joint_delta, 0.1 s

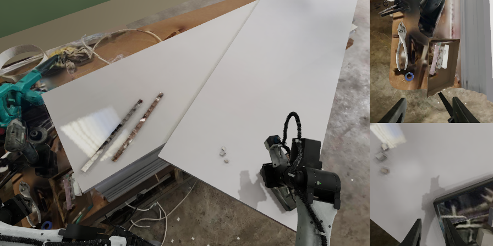R joints 13 112 133 -89 -10 -19, 401 -108 296, 32 25 -91, 57 -82 -3, 30. L joints 108 92 100 -81 25 43, -34 565 273, 33 38 -86, 86 -50 11, 59. Camera 97 52 970, 46 21 -86, 42 -91 0

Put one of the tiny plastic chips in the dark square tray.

R561535531490531534499 L500500500500500500499
